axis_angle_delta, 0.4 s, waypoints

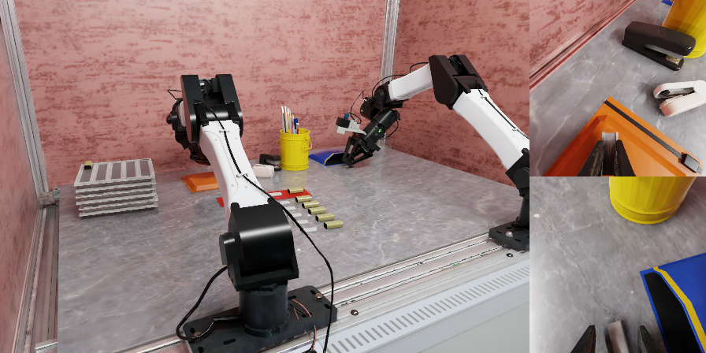R 533 -255 25, 20 62 -76, 95 -31 0, 37. L 622 124 44, 42 -68 -60, -84 -54 3, 13. Camera -370 485 360, 85 -42 -32, -44 -90 0

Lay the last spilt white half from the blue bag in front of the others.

right position: -0.1 -0.4 -1.0; rotation: -0.90 0.16 -0.41 1.0; gripper: 3.8
left position: -0.2 -0.1 3.1; rotation: -0.26 -0.94 -0.21 2.4; gripper: 0.7
